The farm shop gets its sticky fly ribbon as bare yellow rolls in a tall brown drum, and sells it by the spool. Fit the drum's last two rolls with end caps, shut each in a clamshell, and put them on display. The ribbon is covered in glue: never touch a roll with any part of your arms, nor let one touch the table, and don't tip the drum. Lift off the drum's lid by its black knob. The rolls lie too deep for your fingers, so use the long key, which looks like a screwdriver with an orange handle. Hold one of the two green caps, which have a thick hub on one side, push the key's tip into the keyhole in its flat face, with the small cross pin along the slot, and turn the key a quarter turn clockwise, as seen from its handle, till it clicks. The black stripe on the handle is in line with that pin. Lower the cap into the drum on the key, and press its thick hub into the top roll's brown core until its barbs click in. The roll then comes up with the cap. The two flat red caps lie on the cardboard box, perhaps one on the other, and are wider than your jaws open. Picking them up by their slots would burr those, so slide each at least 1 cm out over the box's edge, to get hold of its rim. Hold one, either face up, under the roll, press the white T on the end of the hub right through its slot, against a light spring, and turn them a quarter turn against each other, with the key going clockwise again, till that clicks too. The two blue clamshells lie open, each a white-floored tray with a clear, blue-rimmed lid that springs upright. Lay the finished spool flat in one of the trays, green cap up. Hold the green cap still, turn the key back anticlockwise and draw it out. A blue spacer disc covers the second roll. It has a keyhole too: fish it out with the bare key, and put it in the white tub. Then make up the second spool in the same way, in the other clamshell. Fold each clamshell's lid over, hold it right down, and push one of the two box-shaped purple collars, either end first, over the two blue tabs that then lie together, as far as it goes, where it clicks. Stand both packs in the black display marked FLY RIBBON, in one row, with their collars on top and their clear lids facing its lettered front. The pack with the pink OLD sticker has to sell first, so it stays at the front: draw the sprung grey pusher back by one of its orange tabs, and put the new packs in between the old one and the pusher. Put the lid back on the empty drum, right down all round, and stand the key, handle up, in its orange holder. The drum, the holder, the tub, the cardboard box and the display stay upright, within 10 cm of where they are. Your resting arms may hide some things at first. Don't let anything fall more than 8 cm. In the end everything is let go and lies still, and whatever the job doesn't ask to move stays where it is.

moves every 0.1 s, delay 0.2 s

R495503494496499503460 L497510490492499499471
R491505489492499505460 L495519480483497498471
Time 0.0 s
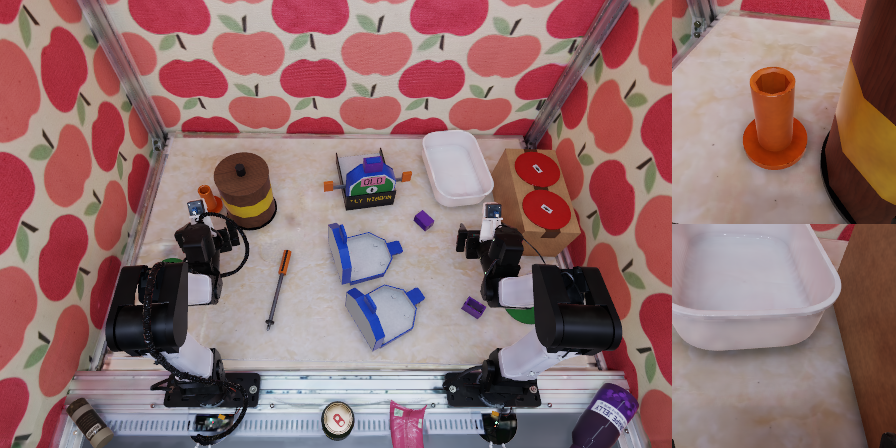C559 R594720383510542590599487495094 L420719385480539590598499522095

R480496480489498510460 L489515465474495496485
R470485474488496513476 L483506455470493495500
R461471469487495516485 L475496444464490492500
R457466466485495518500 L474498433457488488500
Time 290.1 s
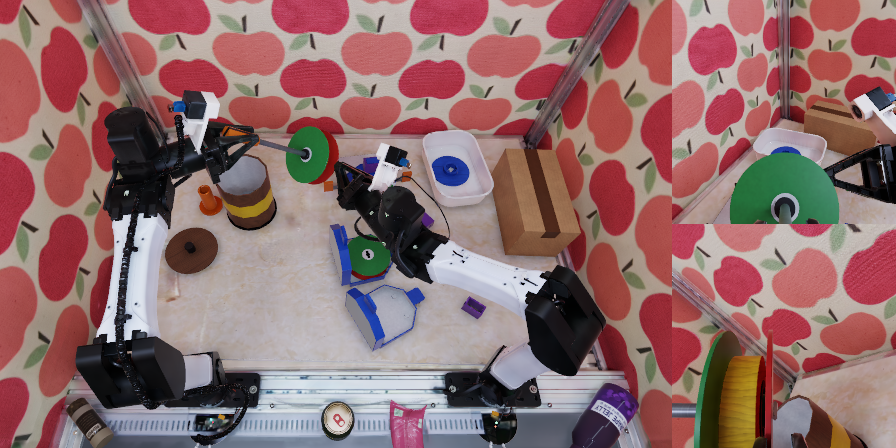C559 R502658382448499586560571537012 L465630376588505547548500412020

R506533453495487479500 L501502502500500501490
R511542447494482465500 L506504502
R514548445493479454500 L511507501499500502490
R518556443491472443540 L525511499497501504490
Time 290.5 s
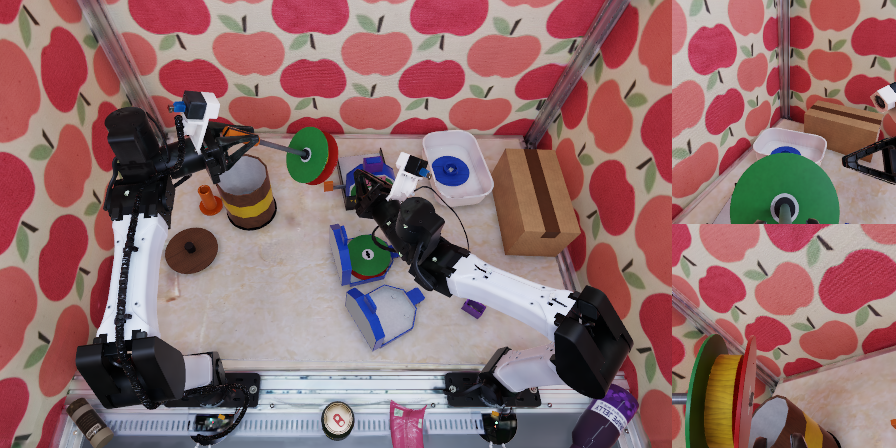C559 R513658376453502588567566534012 L465630376588505547548500412020

R522566442488467435540 L539514496496502506490
R526571439485460434537 L554518492494504509490
R527565433483454437516 L561518489495505511490
R527558429482447447509 L564516488497506514490
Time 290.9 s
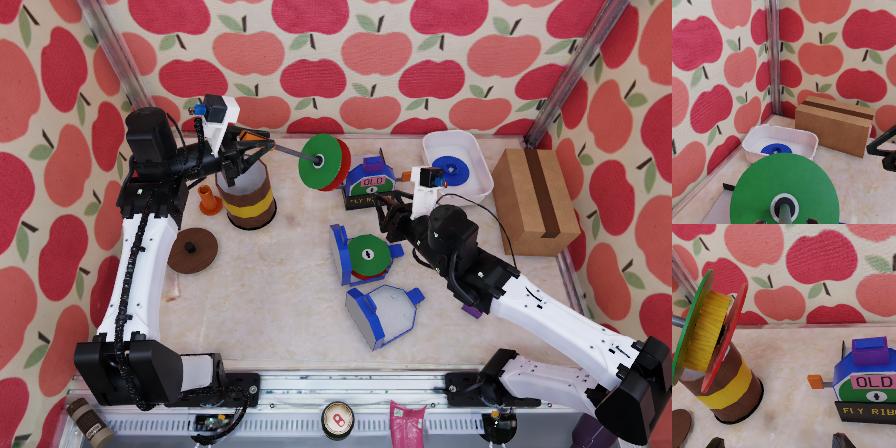C559 R526663364452527584587530540053 L474633374590509543543500410020

R527554425480442456500 L563516490498506515490
R523558428479440466500 L558522488499506517490
R516560430478439475500 L554528484499507518490
R505564434479438486500 L547532475501508520490
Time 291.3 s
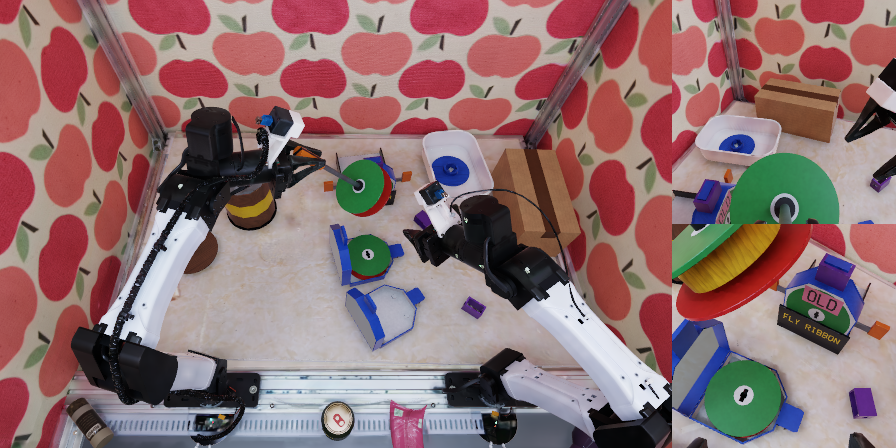C559 R543673354455560565576489564065 L497637367593521531531501405020

R497565439480439496500 L544532469502509520490
R493568443485443510500 L540533463504511520490
R492570445488448522500 L538533461506513520490
R490561449493459531500 L537535461508514521490
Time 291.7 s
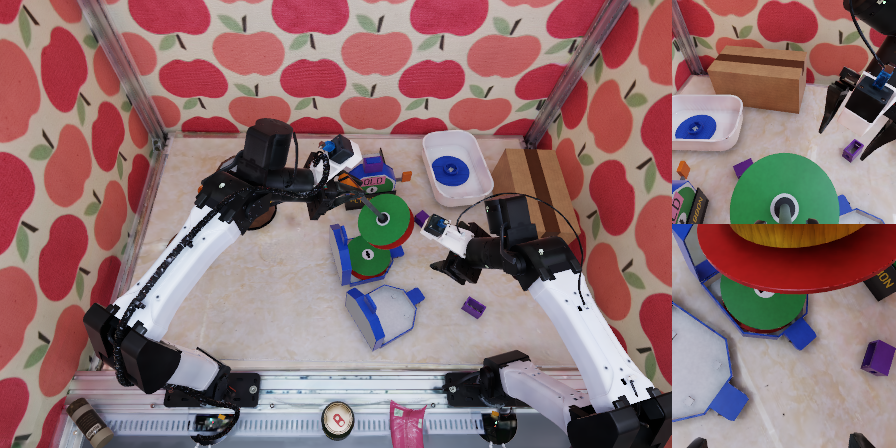C559 R554690345452580536540483590065 L514647355591538519518505402020

R486548455497468536500 L536535461509515521490
R481529462499479535500 L533538461511517521490
R479514470499487532500 L530541462512518521490
R476498477498492527500 L527545463514518519490
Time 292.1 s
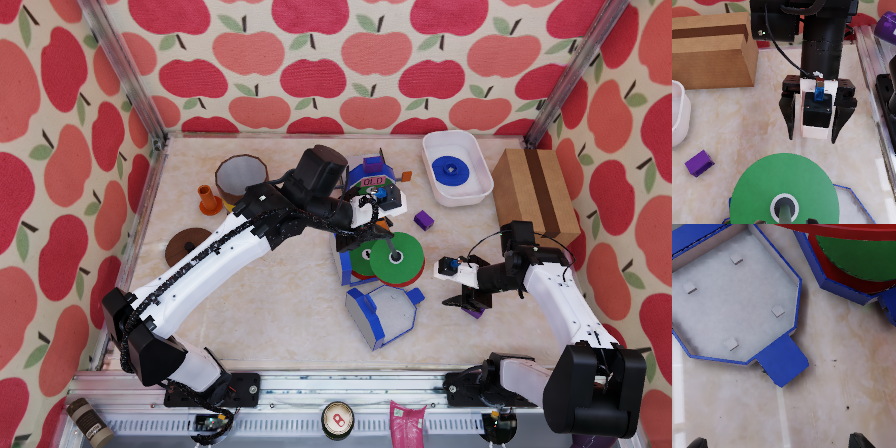C559 R562715335437577513513495599065 L526658340584555505498511401020

R475491480494496523500 L526547464514519518490
R474487481492497521500 L516544474511515513490
R474488480489498521500 L506544483508510509490
R474488479489498521500 L496541492504505506490
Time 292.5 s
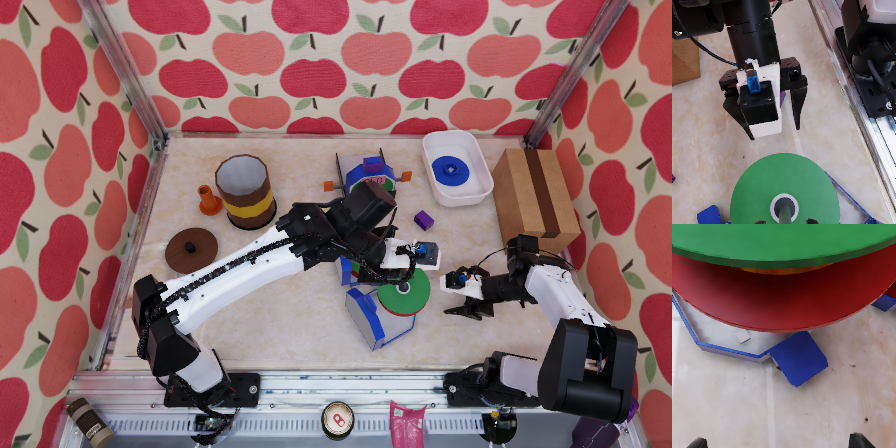C559 R563719334431571512506489599065 L536671325573568495475520405020

R474488479488499521500 L492533498503502503490
R476487480489500519500 L494516500503501500490
R480486485491500517500 L496504500504501498490
R483485490494500514500 L499494501504500497490
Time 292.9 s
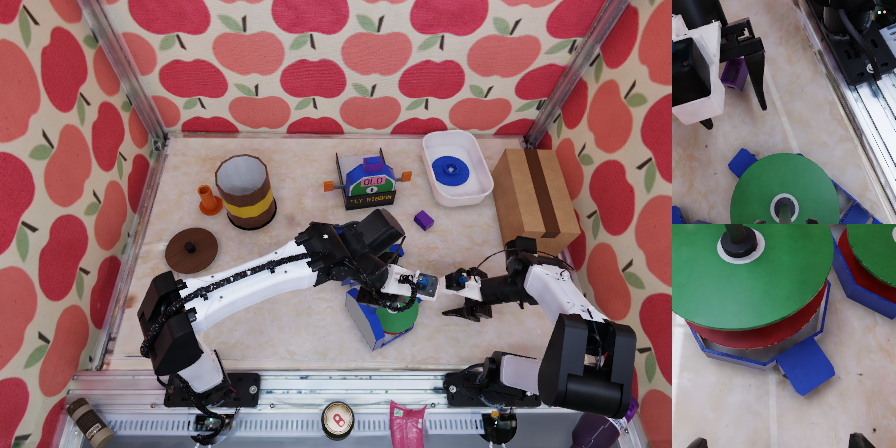C559 R561720332428569510506492600065 L534687321565576490467517407020

R486487494496500512500 L499493501504500497490
R489489497498501509500 L500494501503500498490
R493491499500501507500 L499496501
R496494501500501504500 L499496501
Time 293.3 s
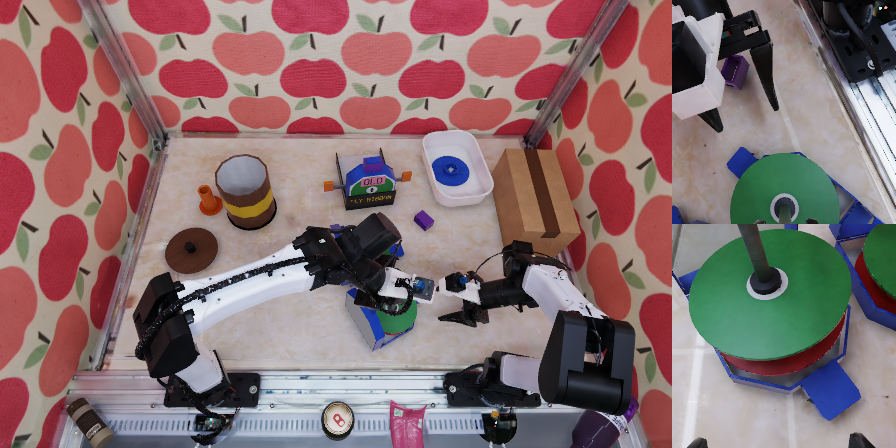C559 R558718329422563505506499600065 L534687321566575491467519408020

R498496501 L499496500
R500498502 L499497500
L499497500
hold
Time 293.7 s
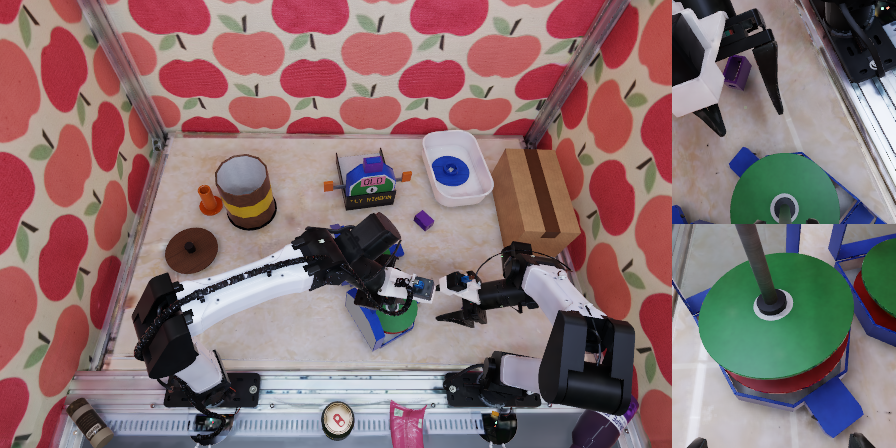C559 R556716328419559505506500600065 L534687321566574492467520408020

hold
hold
hold
hold
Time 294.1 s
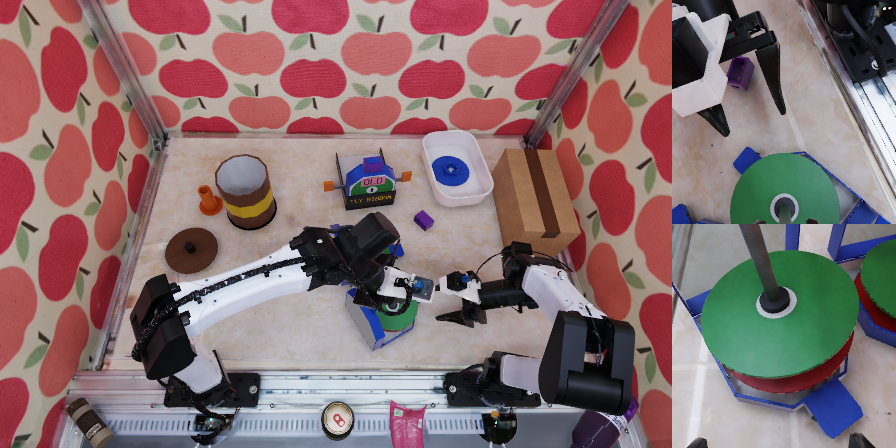C559 R556716329419558505506500600065 L533686321567574493467521408020

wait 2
L501501501
L501502501501501500490
L502505503
L503507504
L503513504
L503517504500499500490
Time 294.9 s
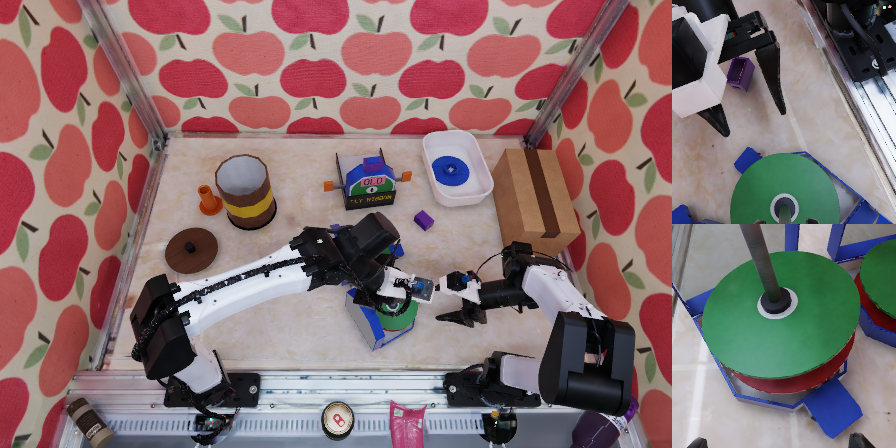C559 R556716329419558505507500600065 L533686321567574493466522408020

L501518500498499501490
L500515497
L499509493496499501490
L498506490495500501490
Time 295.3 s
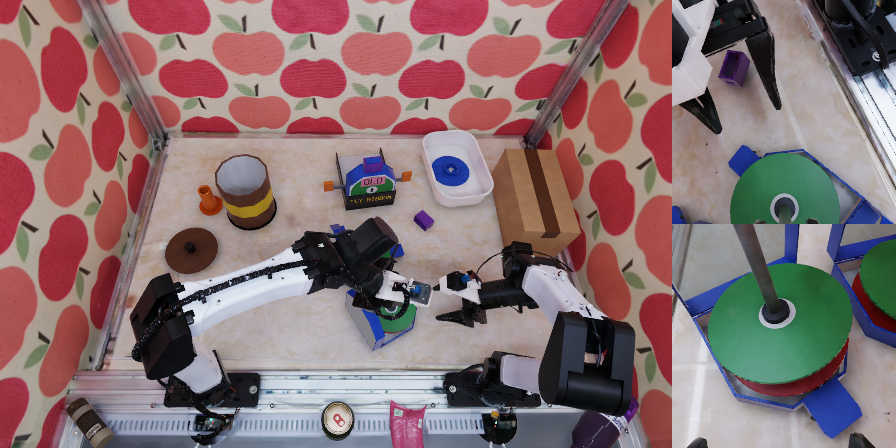C559 R556716329419558505507500600065 L533691321566575493466521409020

L500503496493500501490
L501504499491501502490
L502505503488501503490
L504506506487501504490
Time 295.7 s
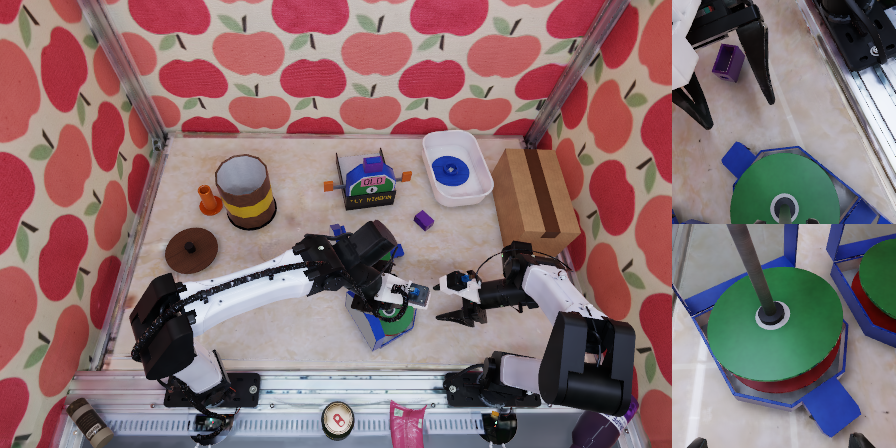C559 R556716329419559505507500600065 L532692320566575492466520408020

L504508509486501504490
L504508507487501504490
L503506503489502503490
L503505501490502503490
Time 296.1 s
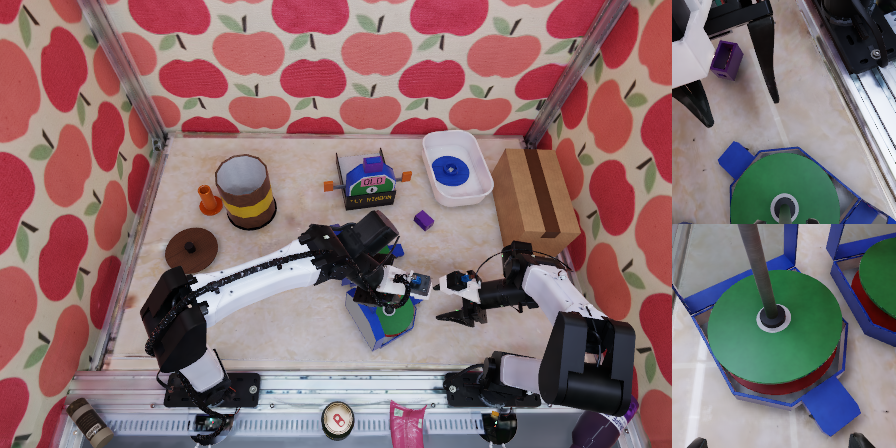C559 R557716329419559505506500600065 L533693324564575487467512407020

L503506501490502503490
L503506502491502503490
L503506502492501502490
L502506502493501502490
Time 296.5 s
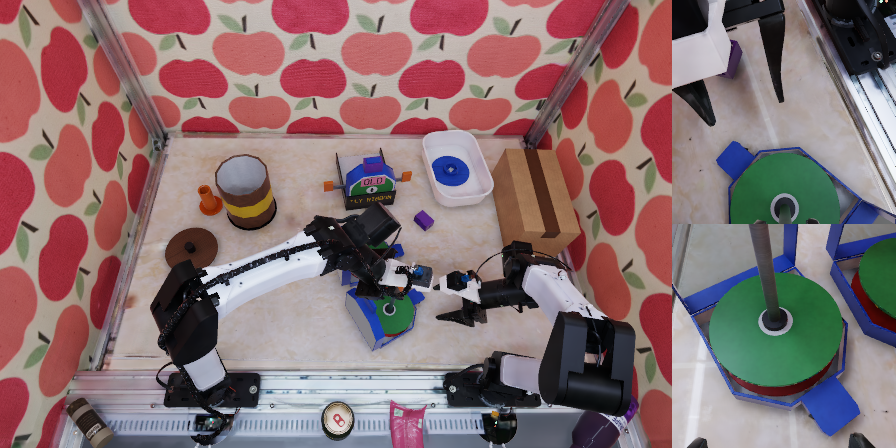C559 R557716329419559506506499600065 L534694326563576484467508406020

L502506500493501502490
L502506499494501502490
L501506498494501502490
L501506498494501502490
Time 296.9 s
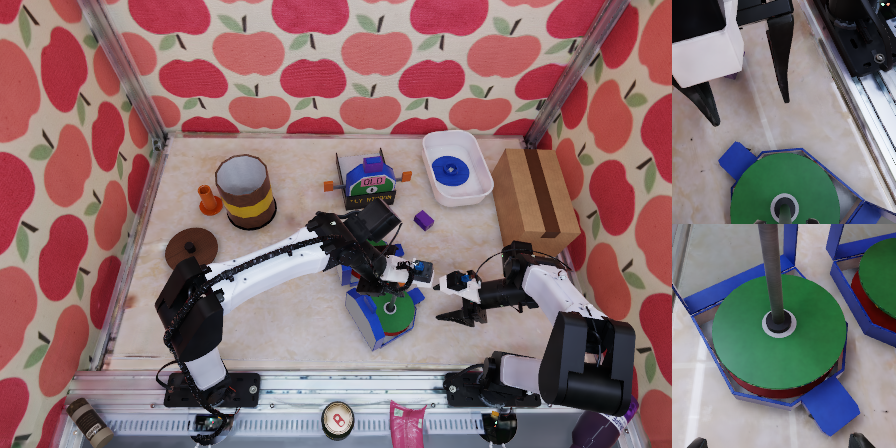C559 R557716329419559506506499600065 L535694327563575483467506406020

L501506498494501502490
L501506498494501502490
L500506497495501502490
L500506496496501502490
L500506495496501502490
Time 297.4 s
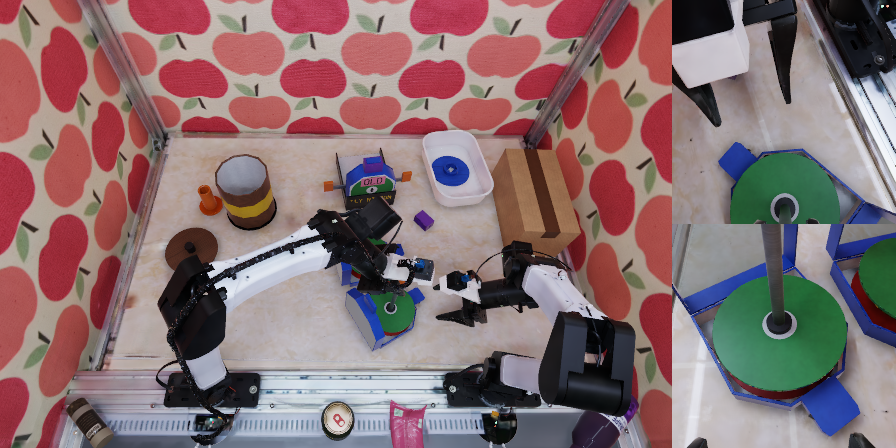C559 R557716329419559506506499600065 L535694328563575481467504406020

L500506495497501502490
L499506495497501502490
L498506496
L497506497
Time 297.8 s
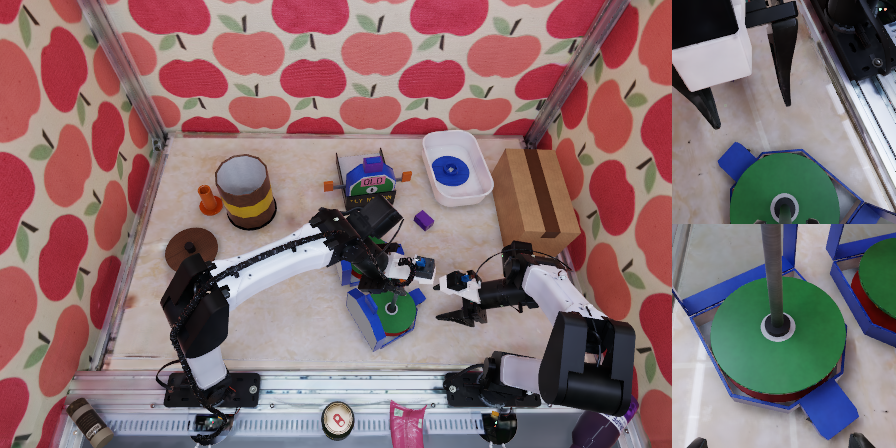C559 R557716329419559506506499600065 L536694328563575480467503406020

L497505497
L497505497
L497505497
L498505497
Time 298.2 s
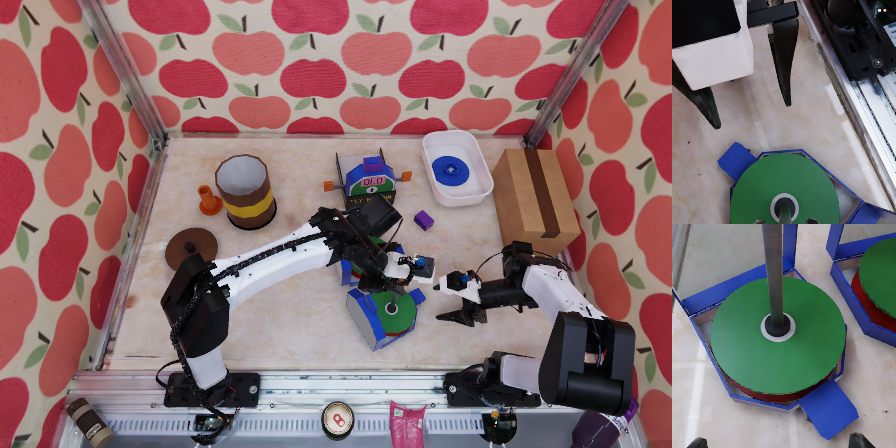C559 R557716329419559506506499600065 L535694328563575480466503406020

R495501504502500503500 L498505498
R491501508504500506500 L498505498
R480505511506498513500 L498504498
R470508511505497519500 L499503499
R460515508501494524500 L500502500
R455517508500493527500 L501501501
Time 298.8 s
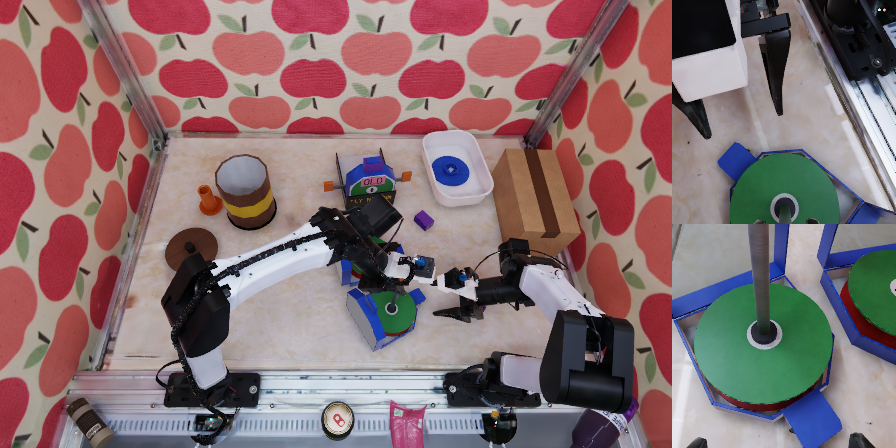C559 R554717331417556507504494600065 L536694328563575479466503406020

R458514506499495522500 L501500501
R464510503499497515500
R477505502502499510500 L500500500
R486506501501499507500 L500500500
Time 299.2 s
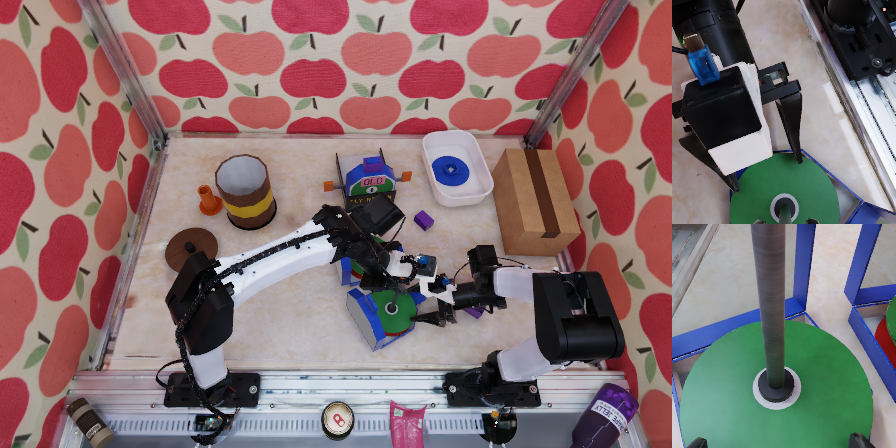C559 R541725331409540497497499600065 L536694329562575479466501406020

R495509498499500505500
R499509494498499505500
R501508493498499503500 L500499502500499500490
R502509493 L501499503500498500490
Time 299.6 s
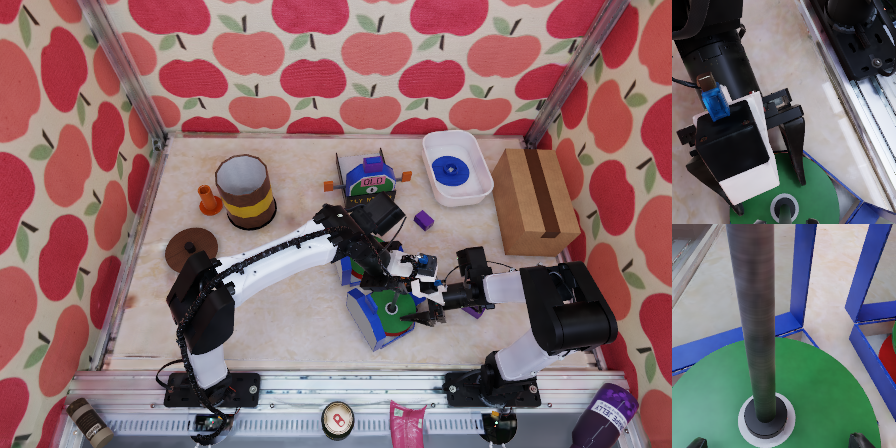C559 R537727332407536497496498600065 L536694329562575479466501406020

R502509494 L502499506500493499490
R503509494498501499500 L503498508500487499490
R503510495 L503497512500475499490
R503510495498501498500 L503497514501465498490
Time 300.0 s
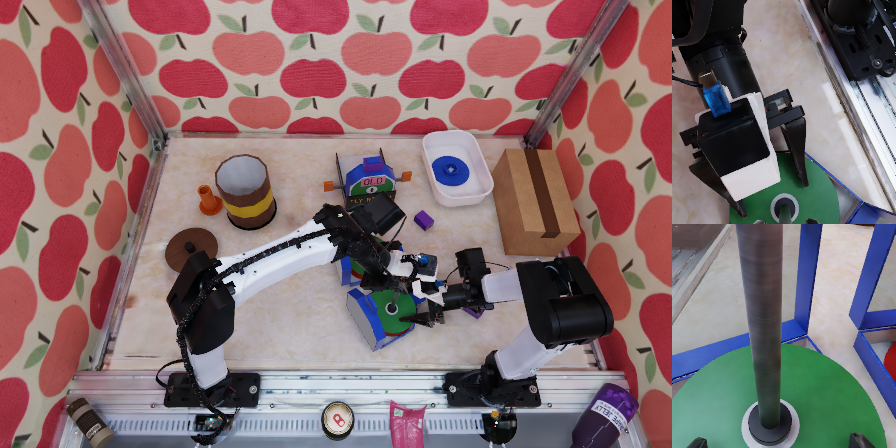C559 R537727331405532495494498600065 L536694329562575479468500405020

R503510495498501498500 L501497514501456499490
R503510495498501498500 L499497515501448499490
R503510495498501497500 L495498516500444499490
R503509495498501497500 L491499517499441498490
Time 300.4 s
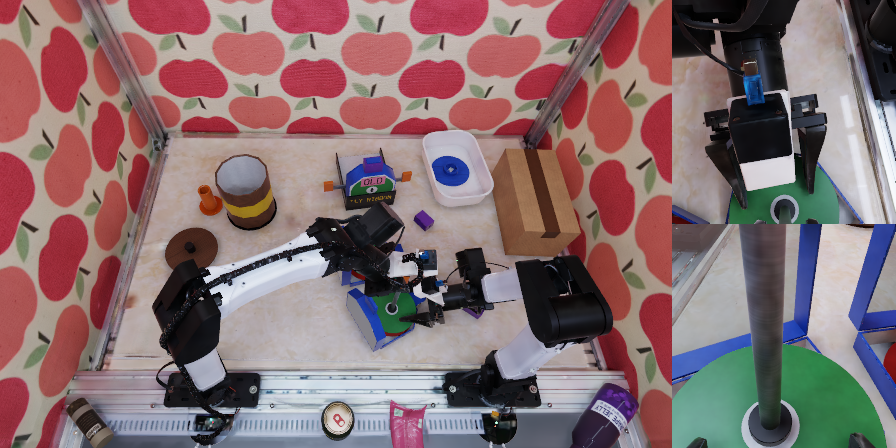C559 R537727331405532495495498600065 L537694330566575496494500400019

R503509495498501497500 L488500516499441498490
R503509495498501497500 L485501514499440498490
R503509495497501497500 L483501512499443498490
R503509495497501497500 L482501511499445498490
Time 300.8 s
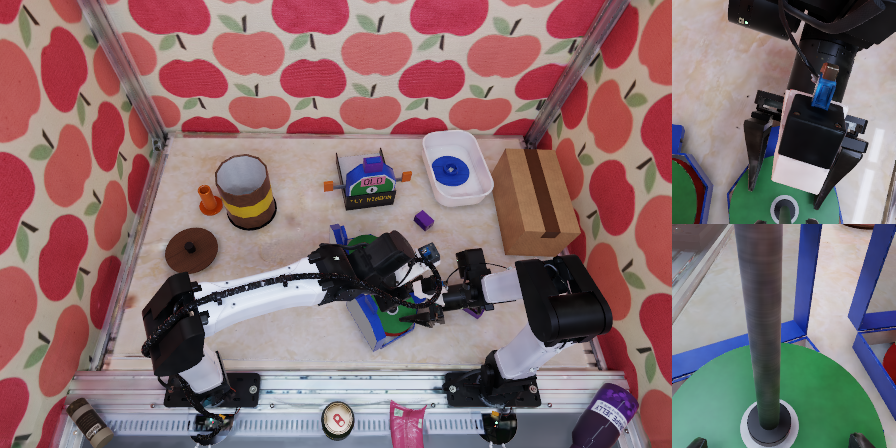C559 R537727331405531496495497600065 L537694331559576527540501409019

R503509495497501496500 L482501510499449499490
R503509495497501496500 L481502508499452499490
R503509495497501496500 L481501506499455499490
R502509495497501496500 L480501504500456499490
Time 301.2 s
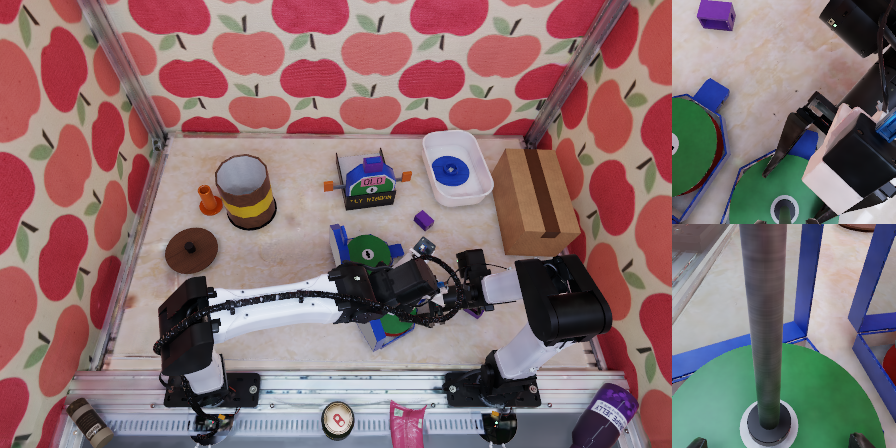C559 R537727331405530496495497600065 L537693332542575551576501435019

R502509495497501496500 L483500502500461499490
R502508496497501496500 L485500501501466499490
R502508496497501496500 L490499500501476499490
R502508496497501496500 L495499499501484499490
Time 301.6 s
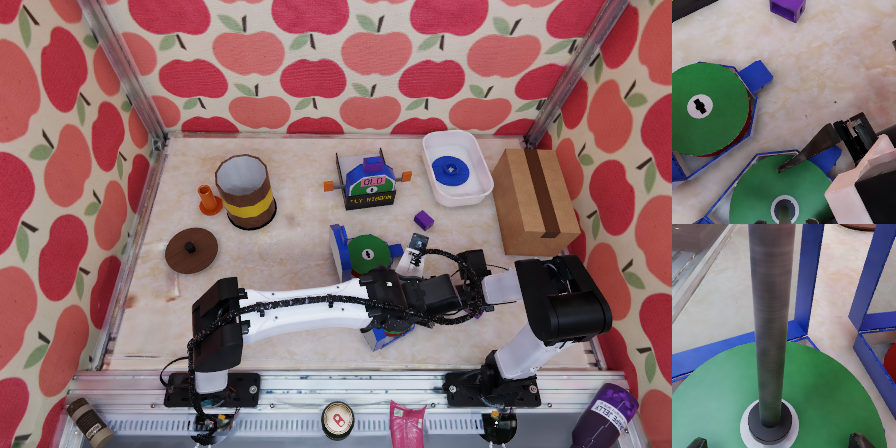C559 R537727331405531496495497600065 L536693333521576562595501468019

R502508496497501496500 L496499499501490499490
R502508496497501496500 L496499498502494499490
R502508496497501496500 L497499498502496499490
R502508496497501496500 L498499498502497499490
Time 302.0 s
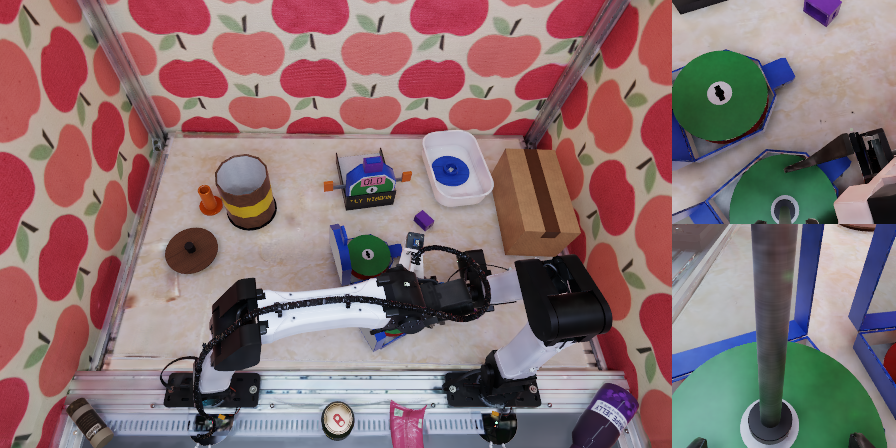C559 R537727331405530496495497600065 L535693334511576564598500482019

R502508496497501496500 L499499498502497499490
R502508496497501496500 L499499499502498499490
R502508496497501496500
R502508496497501496500
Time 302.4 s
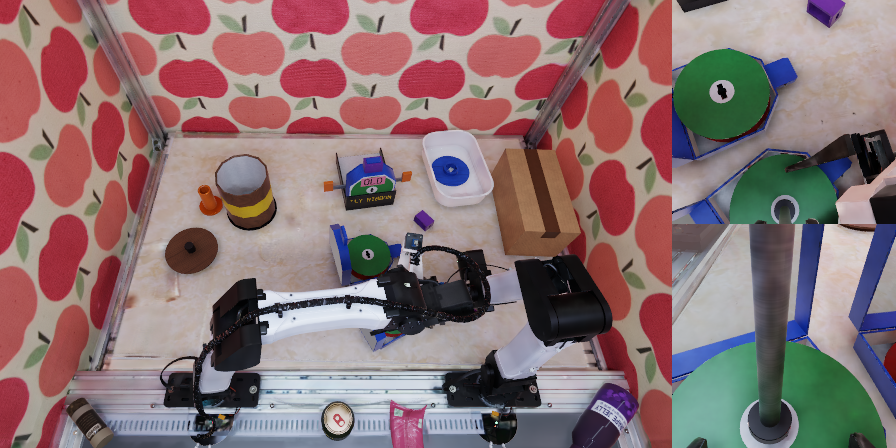C559 R537727331405530496495497600065 L535693333511576564599500484019

R502508496497501496500
R502508497497501496500
R502508497497501496500
R502508497497501496500
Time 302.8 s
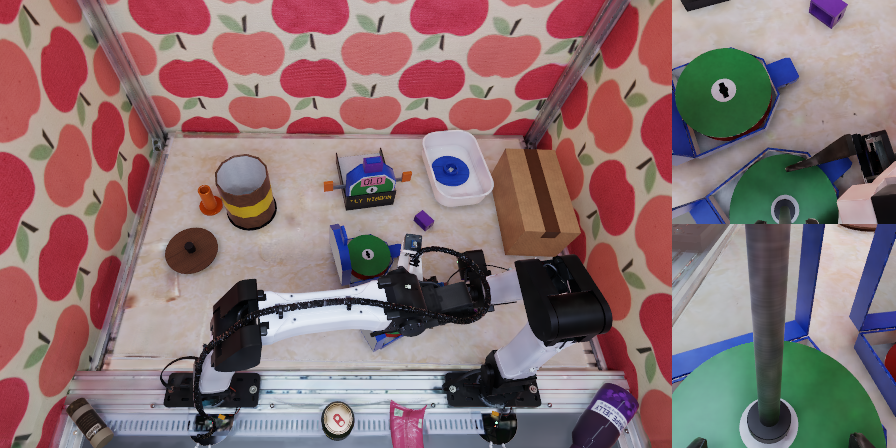C559 R537727331405530496495497600065 L534693333510575565599500485019

R502508497497501496500
R502508497497501496500
R502508497497501496500
R502508497497501496500
R502508497497501496500 L499499500
R502508497497501496500 L498498500500501501490
R502508497497501496500 L498496500
R502508497497501496500 L497493500500502502490
R502508497497501496500 L497488500
R502508497497501496500 L497482500
R502508497497501496500 L498478500
R502508497497501496500 L499474500
R502508498498501496500 L500475501501501499490
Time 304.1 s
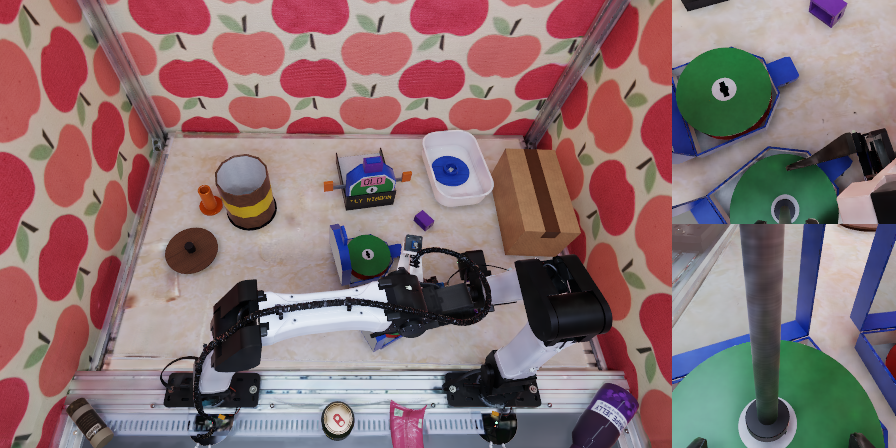C559 R537727331405530496495497600065 L534693333510576565599500485019

R502507498498501496500 L501478502
R502507498498501496500 L500482502
R502507498498501496500 L501484502
R502507498498501496500 L500485504503501499490
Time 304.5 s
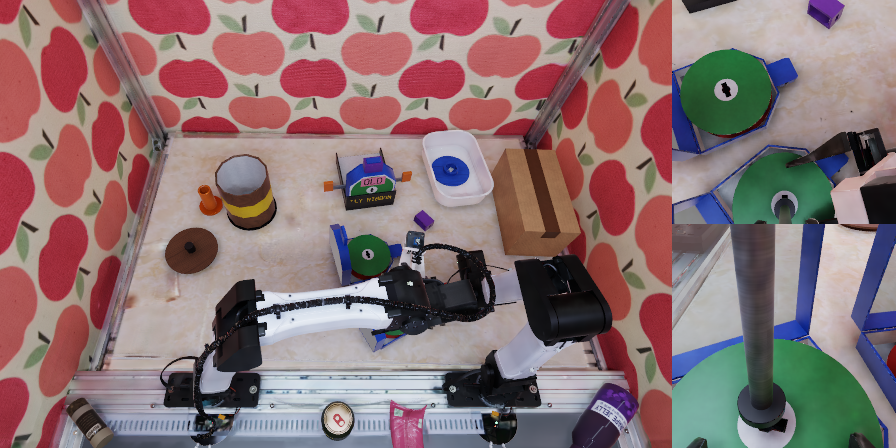C559 R537727331405530496495498600065 L534690332510577563599500484019

R502507498498501496500 L501485505503501498490
R502507498498501496500 L501484505503501498490
R502507498498501496500 L501485505503501498490
R502507498498501496500 L501485505503500498490
R502507498498501496500 L500487505504500499490
R502507498498501496500 L499490505503500499490
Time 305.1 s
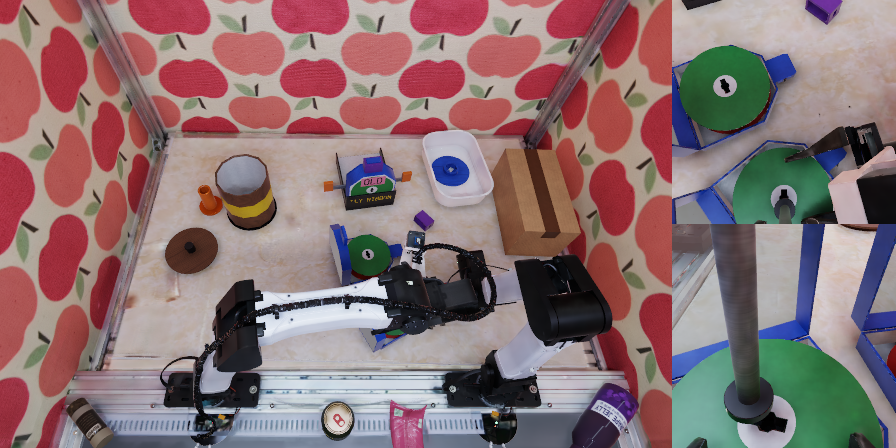C559 R537727331405530496495498600065 L535689331511577562599500483019

R502507498498501496500 L498494505503500500490
R502507498498501496500 L497495505503499500490
R502507498498501496500 L498495504503499500490
R502507498498501496500 L498495503
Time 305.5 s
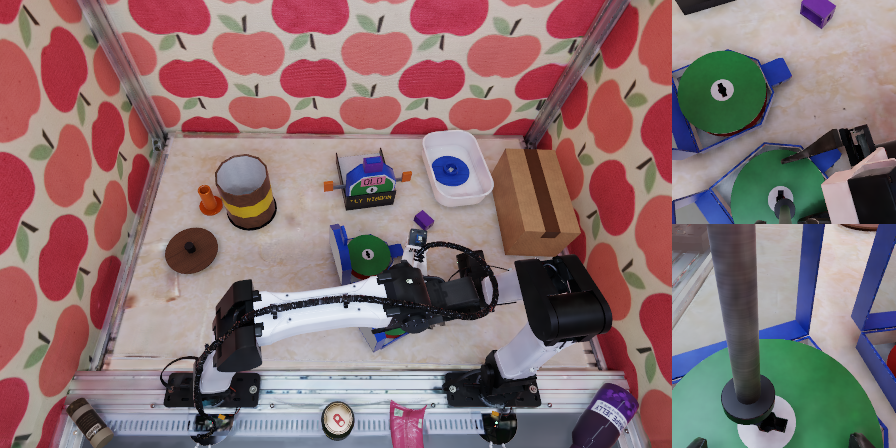C559 R537727331405530496495498600065 L535687332512577563598500482020

R502507498498501496500 L498496502
R502507498498501496500 L498497502
R502507498498501496500 L499498501
R502507498498501496500 L499498500
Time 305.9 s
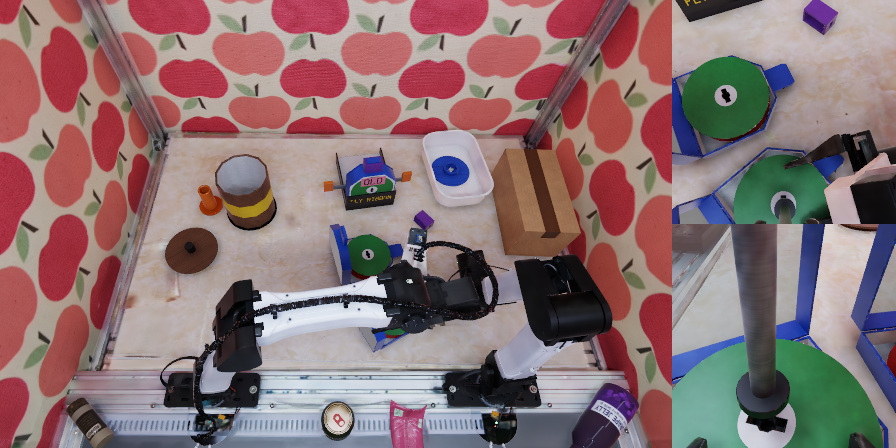C559 R537727331405530496495498600065 L535687332511576564598500483020

R502507498498501496500
R502507498498501496500
R502507498498501496500
R503505496497501496500 L497494499499500501490
R504503494496500496500 L495491499499500502490
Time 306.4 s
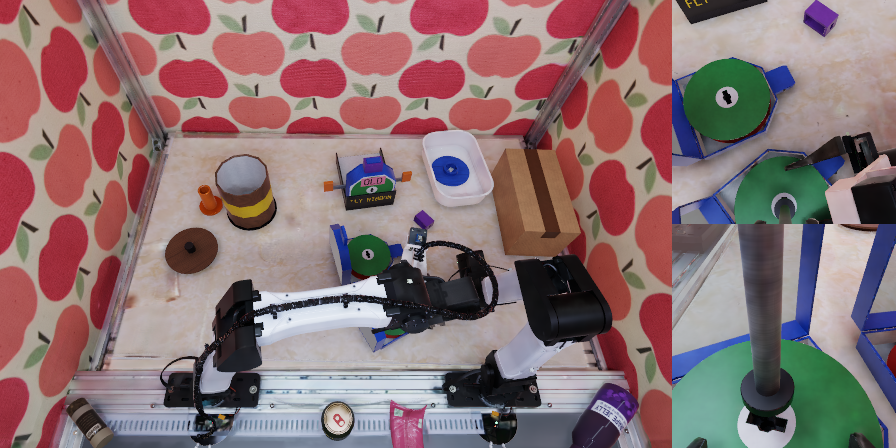C559 R537727331405530496495498600065 L535686332511575565599500483020

R507498491494500494500 L492475500499500501490
R509493488493500492500 L490462502499500499490
R524486485493503485500 L483450506500500493490
R537478484494506480500 L474445510501500490490
